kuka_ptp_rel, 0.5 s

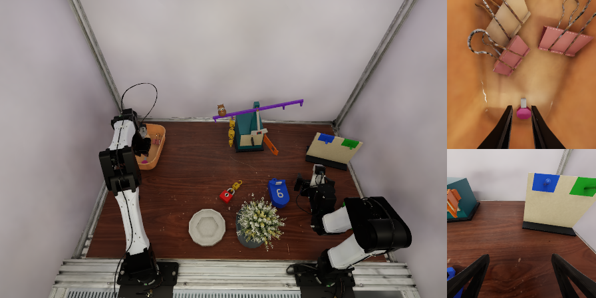R joints 3 91 10 64 11 0, 355 -321 77, 94 -15 -29, -14 -99 7, 92. L joints 15 140 125 -68 2 13, 488 423 40, 13 1 -99, 2 -100 0, 29. Camera -147 63 894, 62 -1 -79, 0 -100 2

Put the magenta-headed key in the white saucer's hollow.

L: PTP_REL {A1 0.00, A2 0.12, A3 -2.42, A4 2.57, A5 0.02, A6 -1.19}
L: GRIP(27.9)
